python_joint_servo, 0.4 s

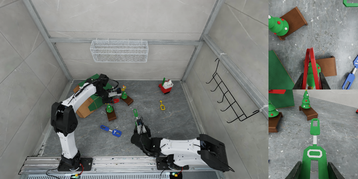R joints 72 66 23 -3 52 32, 205 -98 104, 88 17 -44, 24 -97 11, 43. L joints -21 112 101 -65 19 53, 380 100 144, 9 -40 -91, -97 -23 0, 25. Camera -124 -42 876, 65 -2 -76, -1 -100 2
right.servo_j([1.260, 1.157, 0.408, -0.048, 0.909, 0.559])
right.gripper.move(0.043)
left.servo_j([-0.364, 1.952, 1.757, -1.127, 0.339, 0.932])
left.gripper.move(0.025)

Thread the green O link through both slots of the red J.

right.servo_j([1.382, 1.325, 0.619, -0.060, 1.017, 0.674])
right.gripper.move(0.000)
left.gripper.move(0.013)
